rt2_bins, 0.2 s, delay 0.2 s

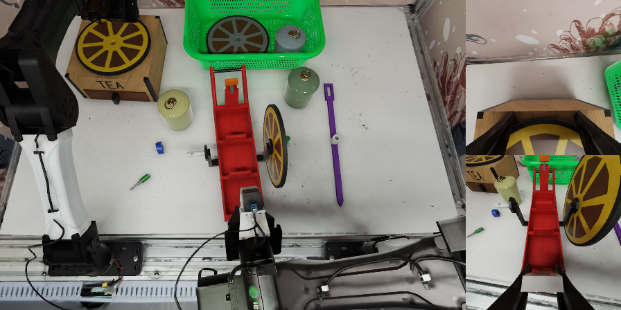R 90 -27 108, 78 11 -62, 12 -99 -3, 32. L 612 301 120, 56 -4 -83, -8 -100 0, 86. Camera -1 0 700, 34 0 -94, 0 -100 0

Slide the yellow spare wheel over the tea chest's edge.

0 128 128 128 128 128 128 255 128 128 128 128 128 128 0
